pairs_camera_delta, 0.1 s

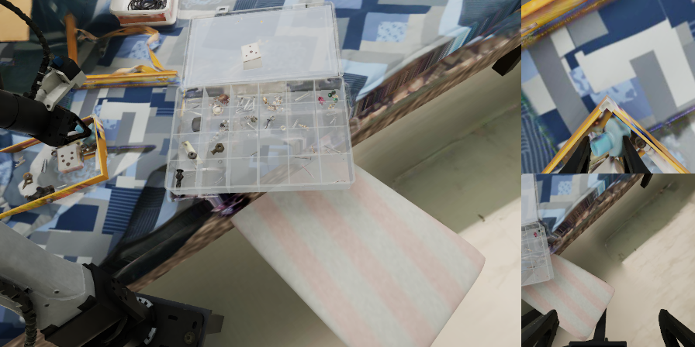R 330 -71 251, 18 -8 98, 97 16 -17, 93. L -351 -86 652, 28 8 96, 87 40 -28, 32. Camera 559, -10 -40 -91

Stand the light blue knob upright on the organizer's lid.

R: position x=+0 y=+0 z=+0 grip=+1 | L: position x=+3 y=+7 z=+5 rotation rx=-0.6 ry=+0.3 rz=-0.4 grip=-1
